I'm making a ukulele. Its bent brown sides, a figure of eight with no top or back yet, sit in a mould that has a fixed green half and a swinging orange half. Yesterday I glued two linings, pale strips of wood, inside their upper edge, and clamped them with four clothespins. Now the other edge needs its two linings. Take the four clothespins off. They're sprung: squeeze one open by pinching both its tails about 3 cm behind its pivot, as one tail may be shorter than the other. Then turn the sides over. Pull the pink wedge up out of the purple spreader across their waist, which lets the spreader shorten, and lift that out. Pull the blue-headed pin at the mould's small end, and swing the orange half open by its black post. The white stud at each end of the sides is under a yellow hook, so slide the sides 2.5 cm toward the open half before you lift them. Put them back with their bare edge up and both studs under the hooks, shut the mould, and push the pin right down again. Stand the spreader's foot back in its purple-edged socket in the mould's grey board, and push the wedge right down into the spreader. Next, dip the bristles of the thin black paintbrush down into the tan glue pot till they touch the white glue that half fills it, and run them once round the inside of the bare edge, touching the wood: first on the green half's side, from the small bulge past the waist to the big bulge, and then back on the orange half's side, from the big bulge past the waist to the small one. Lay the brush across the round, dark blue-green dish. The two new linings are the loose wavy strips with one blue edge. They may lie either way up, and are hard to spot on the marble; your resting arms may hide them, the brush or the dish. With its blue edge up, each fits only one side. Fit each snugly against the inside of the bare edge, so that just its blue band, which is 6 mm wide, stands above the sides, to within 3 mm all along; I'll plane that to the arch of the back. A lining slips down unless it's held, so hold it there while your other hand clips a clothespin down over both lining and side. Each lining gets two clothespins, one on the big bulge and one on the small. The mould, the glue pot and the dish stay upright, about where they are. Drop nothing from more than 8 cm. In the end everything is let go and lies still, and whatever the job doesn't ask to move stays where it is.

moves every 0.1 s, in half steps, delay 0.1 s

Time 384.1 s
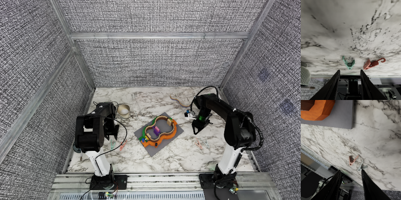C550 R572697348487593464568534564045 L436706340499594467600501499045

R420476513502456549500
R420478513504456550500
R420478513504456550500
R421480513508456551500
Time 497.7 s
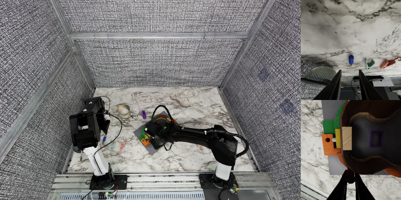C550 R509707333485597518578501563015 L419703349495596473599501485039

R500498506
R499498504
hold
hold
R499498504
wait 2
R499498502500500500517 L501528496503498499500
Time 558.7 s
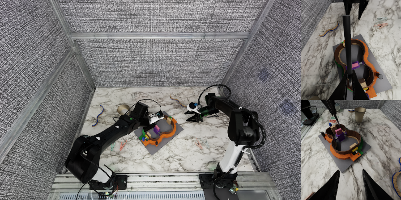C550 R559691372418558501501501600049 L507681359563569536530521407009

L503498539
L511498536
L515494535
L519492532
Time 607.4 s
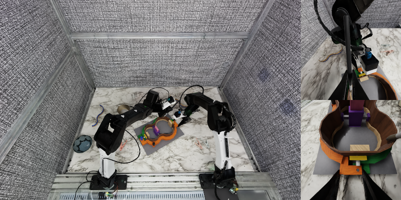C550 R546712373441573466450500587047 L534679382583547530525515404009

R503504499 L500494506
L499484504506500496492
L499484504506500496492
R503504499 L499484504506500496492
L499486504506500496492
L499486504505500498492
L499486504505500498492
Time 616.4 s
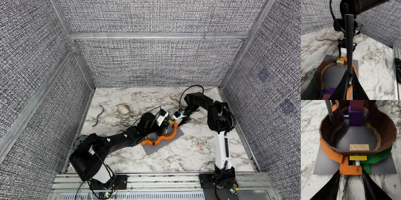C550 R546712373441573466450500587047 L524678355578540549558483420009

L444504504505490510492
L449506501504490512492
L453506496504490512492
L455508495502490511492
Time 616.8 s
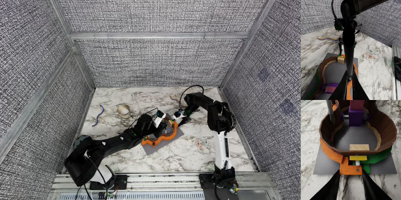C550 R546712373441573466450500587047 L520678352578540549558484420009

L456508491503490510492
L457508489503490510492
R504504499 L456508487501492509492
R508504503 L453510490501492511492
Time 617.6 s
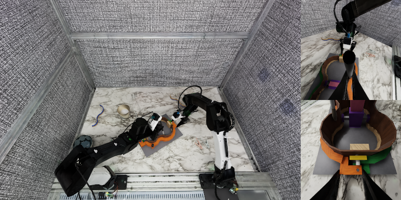C550 R543712371440572464448499585047 L515676349577536553560487421009

R519504506 L453526495494496513492
R519504506501504496490 L453530496491496514492
R519504506501504496490 L456534498491496514492
R517502506 L458538498490496516492
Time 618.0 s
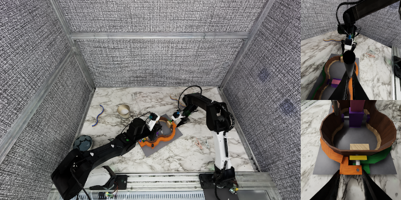C550 R543712371440572464448499585047 L513674349577534553560487421009

R517502506 L456540500490496516492
R517504506 L458540498490496516492
R515504505 L460540499490496518492
R517504506500502494490 L466536499492496516492
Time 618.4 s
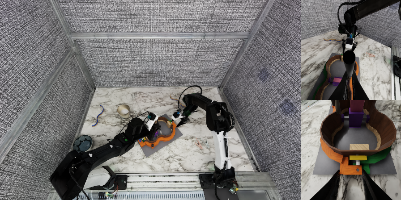C550 R543712371440572464448499585047 L511675349577535553560486421009

R517504506500502494490 L471534498492496516492
R517502506502502494490 L471534498493496514492
R515502505502502494490 L471534498493496514492
R515504505500502494490 L475532500491496514492
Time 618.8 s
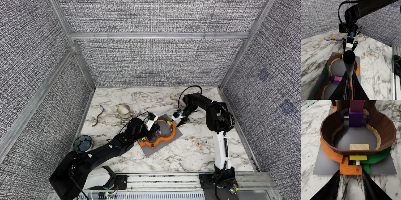C550 R543712371440572464448499585047 L509676349576537553561487422009

R515504505500502494490 L482526498492498510492
R515502505502502494490 L491510501498498506492
R515502505502502494490 L495502502
R515502505500502494490 L497502503
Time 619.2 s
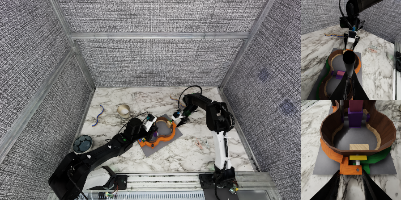C550 R543712371440571464448499585047 L507679348575541552561487422009

R515504505500502494490 L499502504
R515502505502502494490 L499502504
R515502505502502494490 L498502506
R515502505500502494490 L499502504
R515502505500502494490 L499502504
R515502505502502494490 L499502504
R515504505502502494490 L499502504
R515502505502502494490 L499502504
R515504505500502494490 L499498504
R515502505500502494490 L498492506
R515502505502502494490 L498488506
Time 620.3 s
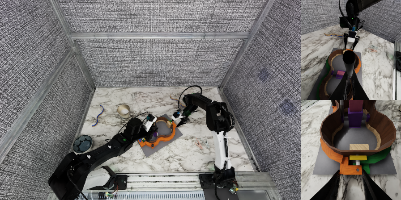C550 R543712371440571464448499585047 L507679348574542552562487422009

R515502505502502494490 L499482504
R515504505500502494490 L499478504
R515504505500502494490 L500474506
R515502505502502494490 L501474504
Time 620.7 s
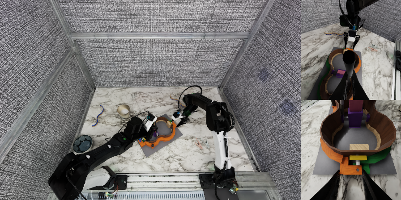C550 R543712371440571464448499585047 L507679348573545551562487423009

R515502505502502494490 L502474505506498496492
R515504505500502494490 L496474494506498494492
R515504505500502494490 L489474483506498494492
R515502505500502494490 L488474479506500494492
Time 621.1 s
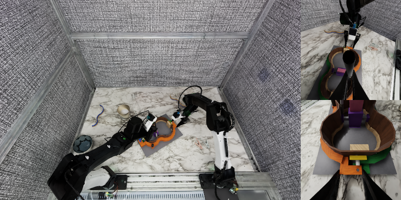C550 R543712371440571464448499585047 L505682345571551548563485423009

R515502505502502494490 L498448493518498485492
R515502505502502494490 L503444497518498483492
R515502505 L506446496518500483492
R514502507 L504446493517500482492
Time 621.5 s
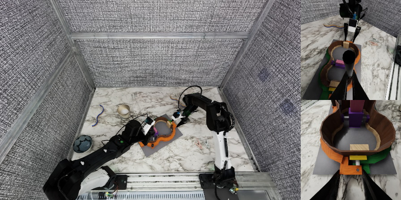C550 R543712371440571464448499585047 L502682342569552550564487424009

R513502506 L505446491517502482492
R513502505 L503448491515502482492
R514502507 L501452490512504483492
R513502506 L499456489512504483492
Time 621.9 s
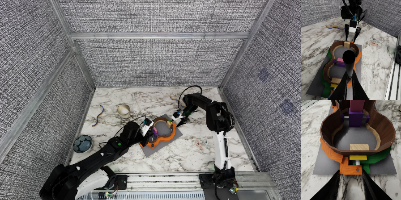C550 R543712371440571464448499585047 L500681341569550552565489425009

R513502505 L496460488510506484492
R515502505 L496462488508506484492
R513502505 L495466490507506486492
R513502505 L501468490507508486492
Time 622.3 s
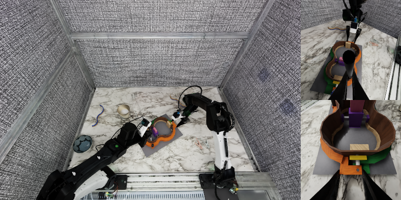C550 R543712371440571464448499585047 L498679340569548554566490425009

R513502506 L499470491505508487492
R513502506 L498472495504508489492
R513502506 L496472494504508489492
R514502507 L498474493506508489492
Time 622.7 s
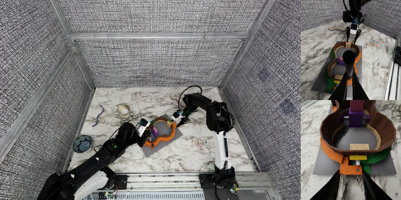C550 R543712371440571464448499585047 L497679340571546554565489424009

R514502507 L501476492506508489492
R513502506 L503478491505506491492
R513502506 L504478493505506491492
R513502505 L504480493503504491492
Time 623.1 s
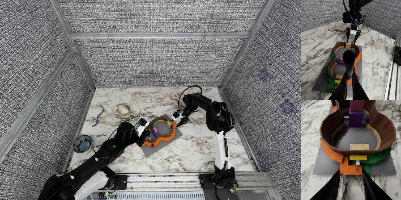C550 R543712371440571464448499585047 L496678340571546553564489424009

R515502505 L504480495503504491492
R514502507 L504480495503504491492
R514502507 L504480493503504491492
R515502505 L504482495503504492492
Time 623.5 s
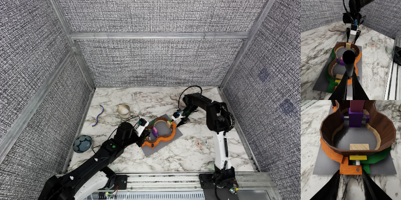C550 R543712371440571464448499585047 L496678340571545554564489424009

R515502505 L506482496503504492492
R514502507 L508484496502504494492
R515502505 L508484496503504492492
R513502505 L508486494502504494492
R514502507 L506488494502504494492
R513502506 L506488494500504494492
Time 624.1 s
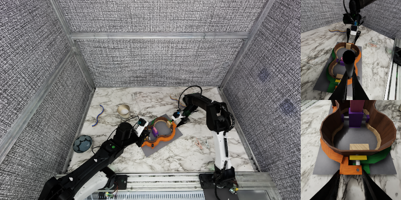C550 R543712371440571464448499585047 L495677340571545554564489424009

R513502505 L508488494500504494492
R515502505 L508490494500504494492
R515502505 L508490496499504496492
R515502505 L508490496499504496492
R513502506 L508490496499504496492
R513502505 L508490496499504496492
R513502505 L508490496499504496492
R515502505 L508490496499504496492
R514502507 L514486509499504496492
R513502505 L518480521499504496492
R513502506 L520450522501504496492
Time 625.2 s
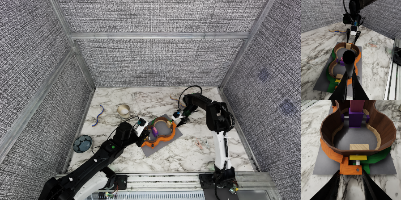C550 R543712371440571464448499585047 L496677340572545553564488424009

R514502507 L516416520504502495492
R514502507 L511406518508500494492
R513502505 L492402523510494501492
R513502505 L472408533514484509492
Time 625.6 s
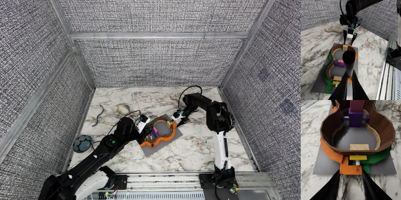C550 R544712371439571465448499586047 L498671339575548545559481421009

R511500504 L443428555518470523492
R511498504 L420450568522462533492
R511494504 L400478576523456544492
R511492504 L390490574521456550492
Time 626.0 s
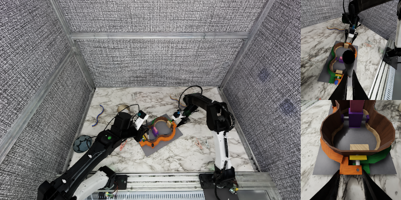C550 R544712372439571465449499586047 L491666340566558548567484427008

R511494504 L415482568524466540492
R513490505 L413478568524470542492
R513488505 L406482569522470546492
R513488505 L417476569524472540492
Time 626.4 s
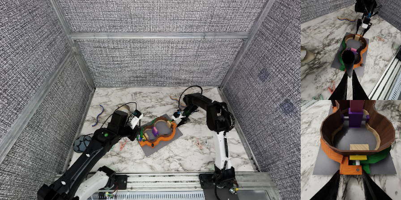C550 R544712372439571465449499586047 L480669342550570551576493435008

R511488504 L410478564523474544492
R511488504 L403480562519474549492
R510488501 L411476562521476543492
R510488501 L405478560518478546492
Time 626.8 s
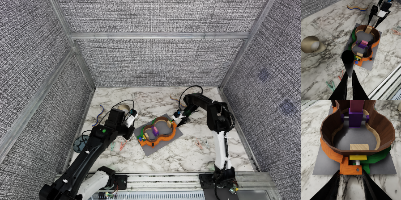C550 R544712372439571465449499586047 L470671344535579551581502442008

R510488501 L396482555515480549492
R510488501 L407478557516482546492
R510488501 L400480552513484549492
R510488501 L393484548510484552492
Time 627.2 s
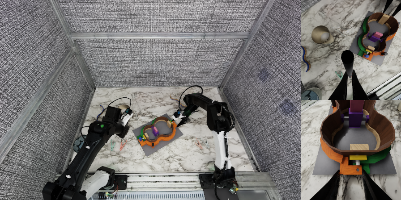C550 R544712372439571465449499586047 L460674344521586547583509446008

R510488501 L400480550511486548492
R510490501 L396482545507488549492
R510492501 L388484542503488552492
R510492501 L399480541505490548492
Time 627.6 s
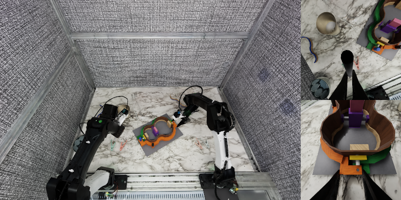C550 R544712372439571465449499586047 L449676344507591540584516449008

R510494501 L392484537500492551492
R510498501 L385486532497494552492
R510498501 L393482533498494548492
R510498501 L389486527493496551492
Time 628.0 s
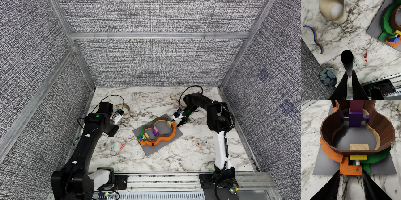C550 R544712372439571465449499586047 L439678343494595530584521450008

R510498501 L384486524489498551492
R510498501 L392484526492498548492
R510498501 L387486520488500549492
R510498501 L382486517483502549492
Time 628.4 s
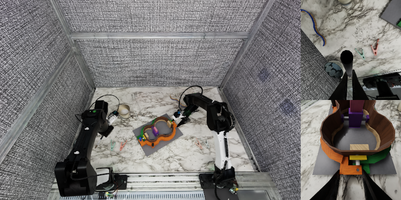C550 R544712372439571465449499586047 L429680341484597517583522448008

R510498501 L392484520487502544492
R510498501 L385488514481502544492
R510498501 L382488506476504545492
R510498501 L390486511481504542492
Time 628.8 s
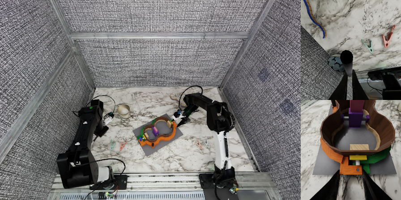C550 R544712372439571465449499586047 L419682339477597503582521446008

R510498501 L386488505476508540492
R510498501 L384488500469510540492
R510498501 L393486503474508538492
R510498501 L396490500473510535492
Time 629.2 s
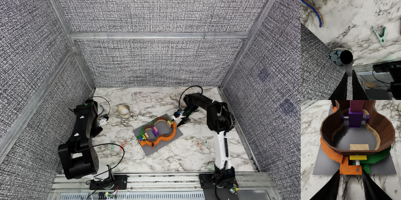C550 R544712372439571465449499586047 L409685336471595488581517444008

R510498501 L401488500476512534492
R510498501 L401488500474510531492
R510498501 L408488504478510533492
R510498501 L421494509483510530492
